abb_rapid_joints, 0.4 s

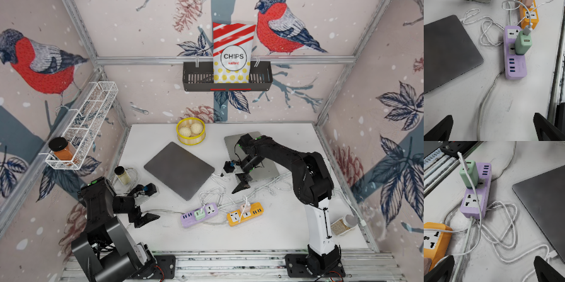R joints 28 126 96 -62 -49 -91, 301 -4 90, -37 67 -65, 88 47 -2, 92. L joints 35 73 46 -75 44 107, 186 289 133, 26 -66 -71, -93 -38 1, 91. Camera -115 69 875, 64 0 -77, -1 -100 0
T_ROB_R: MoveAbsJ [27.7,125.6,96.4,-61.7,-49.3,-90.6], vmax, fine, tool0;
T_ROB_R: g_MoveTo 91.7;
T_ROB_L: MoveAbsJ [35.2,72.8,46.1,-74.9,43.8,107.1], vmax, fine, tool0;
T_ROB_L: g_MoveTo 91.2;

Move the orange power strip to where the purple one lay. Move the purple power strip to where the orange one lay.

T_ROB_R: MoveAbsJ [26.2,123.5,101.1,-69.0,-46.5,-92.6], vmax, fine, tool0;
T_ROB_R: g_MoveTo 91.9;
T_ROB_L: MoveAbsJ [35.2,72.8,46.1,-74.9,43.8,107.0], vmax, fine, tool0;
T_ROB_L: g_MoveTo 92.2;
